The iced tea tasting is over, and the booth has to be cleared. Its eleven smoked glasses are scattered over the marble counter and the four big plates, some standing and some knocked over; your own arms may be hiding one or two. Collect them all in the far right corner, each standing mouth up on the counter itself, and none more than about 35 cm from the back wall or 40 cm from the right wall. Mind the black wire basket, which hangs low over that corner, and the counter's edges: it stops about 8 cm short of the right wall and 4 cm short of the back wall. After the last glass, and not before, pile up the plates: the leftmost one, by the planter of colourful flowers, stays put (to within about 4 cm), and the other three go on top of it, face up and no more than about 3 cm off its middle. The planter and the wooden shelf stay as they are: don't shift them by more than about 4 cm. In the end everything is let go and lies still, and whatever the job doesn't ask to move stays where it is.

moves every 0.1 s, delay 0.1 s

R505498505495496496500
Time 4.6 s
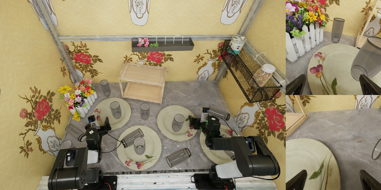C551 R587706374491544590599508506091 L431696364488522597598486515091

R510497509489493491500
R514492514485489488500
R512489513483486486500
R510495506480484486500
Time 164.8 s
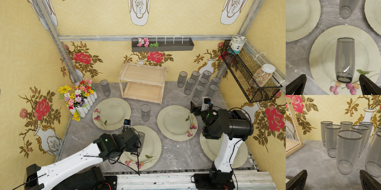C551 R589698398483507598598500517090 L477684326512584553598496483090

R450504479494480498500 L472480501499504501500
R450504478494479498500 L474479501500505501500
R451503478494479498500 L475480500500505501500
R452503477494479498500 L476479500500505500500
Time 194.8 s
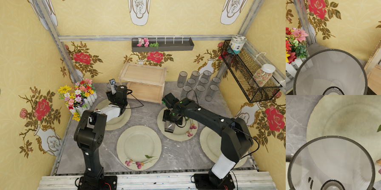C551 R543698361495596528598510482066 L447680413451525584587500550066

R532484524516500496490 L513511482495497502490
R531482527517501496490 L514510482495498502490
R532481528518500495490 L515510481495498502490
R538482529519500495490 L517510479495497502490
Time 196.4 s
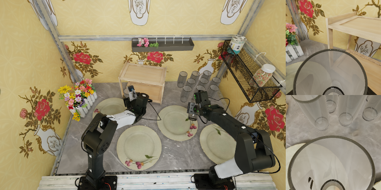C551 R583695382509577563599502483066 L475680401456522587589500545066

R532472527522501495490 L510516483496500505490
R530469529524500494490 L512517482496501505490
R531469530526499494490 L512518482496501505490
R537472531528500493490 L516517480497501504490
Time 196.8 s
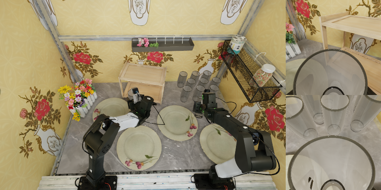C551 R594694387513568572598500482066 L482681397459522589591501542066

R532473526524501494490 L510516484497500504490
R531472528525500493490 L513517483498501504490
R532473529526499493490 L513519483498501504490
R536476528527499492490 L514520482498501504490
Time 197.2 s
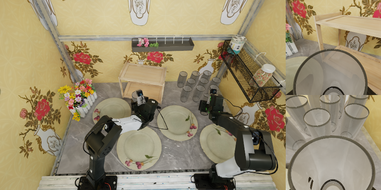C551 R605693392517557580598498480066 L488681394463520590592500538066

R543476525527501491490 L516521481497502505490
R543473524529500491490 L519524480497503505490
R542468525530499490490 L519526480497503505490
R530466521527499491490 L510526485496501505490
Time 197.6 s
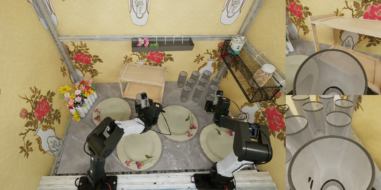C551 R620697396522545586597497477066 L496680389468518593594498533066

R528470519525498492490 L509530486496501506490
R529474518524498493490 L510534485496502506490
R528479516522498494490 L510535485496502507490
R530482517519500496490 L508539486496501507490
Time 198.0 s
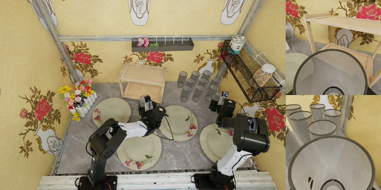C551 R629700400523536591597497476066 L502683386471518594595497530066

R526476521519499497490 L506539488496501506490
R518468522519498496490 L500535491497500506490
R514471520518499496490 L496536494496499506490
R510477516516499497490 L494535495496498506490
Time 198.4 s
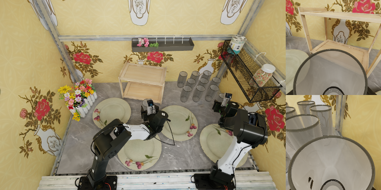C551 R635703403522532592597499477066 L505687384474517595596496527066

R509482515514499498490 L494534496496498506490
R509482512513500498490 L493533495496498507490
R508485508511501498490 L492531495496498507490
R506488505510501498490 L492530494496498507490
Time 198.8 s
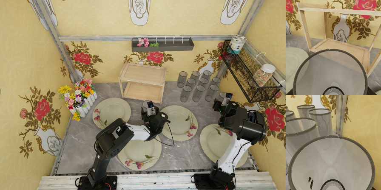C551 R637703406521527594598500478066 L505691384473517595596496528066

R505491504509501499490 L493529494495498507490
R505494503508501499490 L493529494495499507490
R504497502507502499490 L493530494495499507490
R504499502506502500490 L493530494495499507490
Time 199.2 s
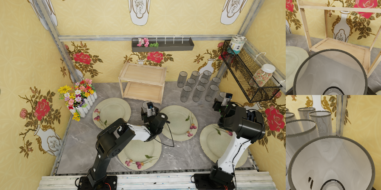C551 R637703407521523595598499479066 L505692384473516595596495528066

R504498501505502500490 L493529494495499508490
R504498500504502500490 L493527494495499508490
R503498500503502500490 L493525494495499508490
R503498500503502500490 L493525494495499508490
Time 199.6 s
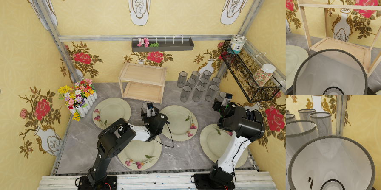C551 R637703407521521595598499478066 L505693384473516595596495528066

R503499500503502500490 L493525494494499508490
R503499500 L494522495495499507490
R502498500 L496514496496499505490
R502498499 L498506498498499503490
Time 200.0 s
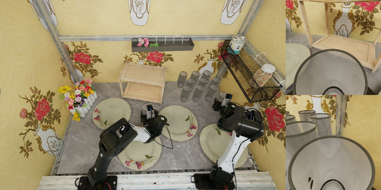C551 R637703407521519596598500478066 L503699383472518594596501529066

R502498499 L499502498
R502498499
R502499499
hold
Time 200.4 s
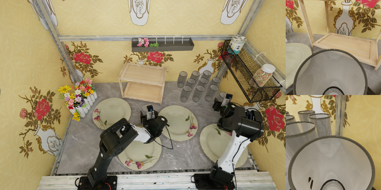C551 R637703407522519596597500478066 L503699382471519594596503529066

hold
hold
R500498500500500500526 L500499501500500500525
R500498500500500500526 L500499501500500500525
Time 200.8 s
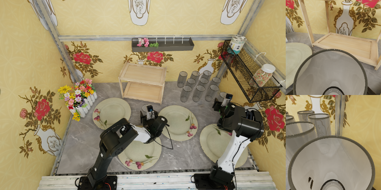C551 R637703407522519596597500477067 L503699382471519594596503529067

R500498500500500500523 L501499501500500500522
L502499501
R496498485 L506497488
R492496471 L510495476
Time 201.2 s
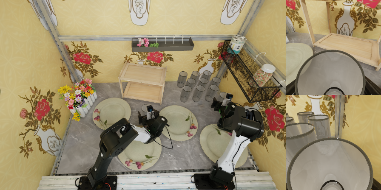C551 R638703406523519596597500477090 L502699382470518593595503530089

R489492459 L513493464
R492483473 L507492472
R489477477504497498500 L500489472
R483480475504494498500 L497490471
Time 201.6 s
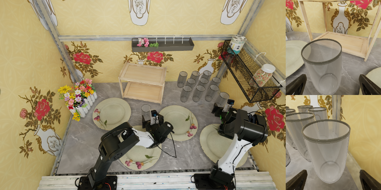C551 R636703395525521594597500474090 L509698372473518595596502527089

R469485474502489499500 L487484470496500501500
R460486480501484499500 L480479469494503501500
R464486491502485499500 L477481478494502501500
R459489494501482498500 L471483485492503502500
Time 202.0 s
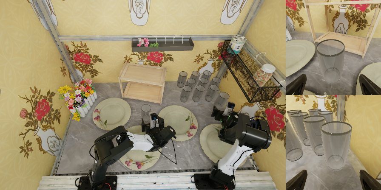C551 R629700387517520596598502482090 L506690364474520595596500526089

R452493496500480499500 L469489487489505503500
R452495496499480499500 L469494488488506504500
R450496496499478499500 L467489490488506503500
R449498495498477499500 L467489491487506503500
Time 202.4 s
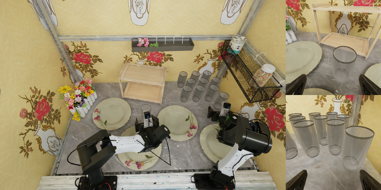C551 R618697386502519598600502498090 L498684361478526594597499524089

R452501495497478499500 L469494491487507504500
R448501494497477499500 L468493491487508504500
R447501493497477499500 L467495490486509505500
R450502492497478499500 L470497490487508506500
